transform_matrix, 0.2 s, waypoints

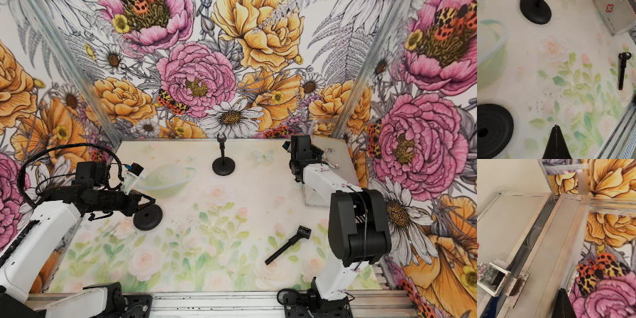R 473 -379 184, 62 -64 -45, 33 -31 89, 0. L 269 221 192, 36 -62 -70, -53 -75 39, 0. Camera -68 -61 797, 65 -1 -76, -1 -100 0
right matrix: 0.712 0.333 0.618 0.473 0.702 -0.308 -0.642 -0.379 -0.024 0.891 -0.454 0.184; gripper: 0.000
left matrix: 0.767 -0.529 0.363 0.269 -0.226 -0.752 -0.619 0.221 0.600 0.393 -0.696 0.192; gripper: 0.000

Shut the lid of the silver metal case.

right matrix: 0.722 0.319 0.613 0.469 0.691 -0.312 -0.652 -0.374 -0.017 0.895 -0.446 0.165
left matrix: 0.766 -0.530 0.363 0.269 -0.227 -0.752 -0.619 0.222 0.601 0.392 -0.696 0.193
